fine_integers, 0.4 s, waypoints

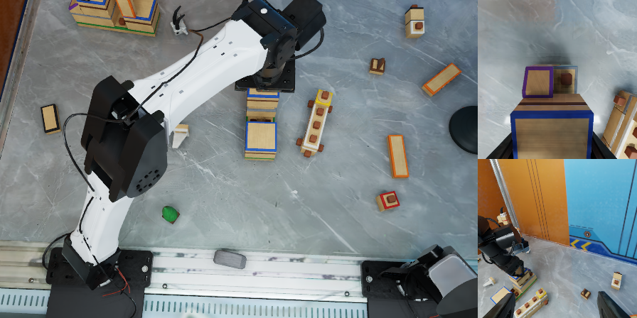R 248 -339 361, 80 59 -10, 58 -80 -12, 71. L 364 2 110, 27 -2 -96, -1 -100 1, 64. Camera -30 42 792, 32 0 -95, 4 -100 1
24779,-33923,36092,-19532,-5212,-16986,7067,36439,174,11025,30970,-170,4198,6354

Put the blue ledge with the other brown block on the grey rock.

24776,-33921,36090,-19528,-5209,-16985,7156,36305,253,10434,30976,-172,4144,2306
